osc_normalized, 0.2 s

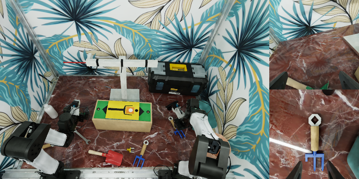R 270 -351 75, 25 7 -97, 35 -94 2, 45. L 376 267 107, 97 -3 -23, -8 -97 -21, 95. Camera -108 -64 896, 62 -2 -78, 0 -100 2

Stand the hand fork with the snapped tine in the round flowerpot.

[0.026, 0.002, -0.092, -0.009, -0.008, 0.003, 0.07, 0.000, 0.000, 0.000, 0.000, 0.000, 0.000, -1.00]
